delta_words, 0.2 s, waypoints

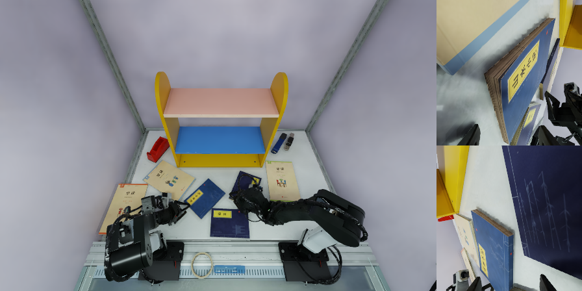R 85 842 355, -58 61 53, 46 79 -41, 50. L -153 862 307, 73 50 47, 41 -86 30, 50. Camera 894, 1 77 64, 100 -1 0

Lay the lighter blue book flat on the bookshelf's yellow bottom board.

R left 7 up 6 away 3 tipleft 1 close 1 L right 4 down 3 away 5 tipaway 2 cw 1 tipright 1 close 1
